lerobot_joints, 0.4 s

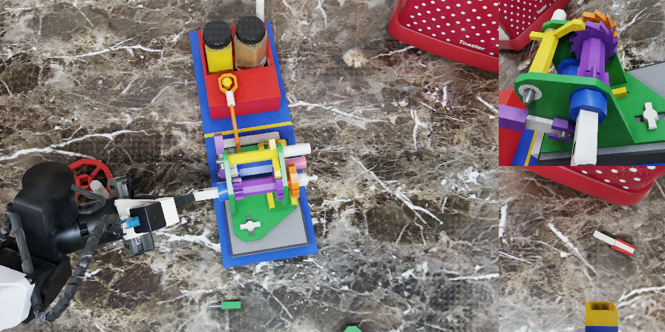R joints -14 89 70 -45 1 -17, 364 -398 142, 43 -13 -89, 1 -99 14, 18. L joints -19 73 14 34 46 45, 237 92 109, 35 -89 -29, -89 -22 -41, 0. Camera 1 -2 853, 36 1 -93, 0 -100 -1
{"right_j1.pos": -13.8, "right_j2.pos": 88.7, "right_j3.pos": 70.2, "right_j4.pos": -44.5, "right_j5.pos": 1.2, "right_j6.pos": -16.6, "right_grip.pos": 19, "left_j1.pos": -19.0, "left_j2.pos": 73.3, "left_j3.pos": 14.2, "left_j4.pos": 33.6, "left_j5.pos": 45.9, "left_j6.pos": 45.4, "left_grip.pos": 0}

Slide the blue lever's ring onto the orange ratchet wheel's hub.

{"right_j1.pos": 7.9, "right_j2.pos": 77.3, "right_j3.pos": 60.7, "right_j4.pos": -18.6, "right_j5.pos": 15.1, "right_j6.pos": -6.5, "right_grip.pos": 0, "left_j1.pos": -19.0, "left_j2.pos": 73.3, "left_j3.pos": 14.2, "left_j4.pos": 33.6, "left_j5.pos": 45.9, "left_j6.pos": 45.4, "left_grip.pos": 0}
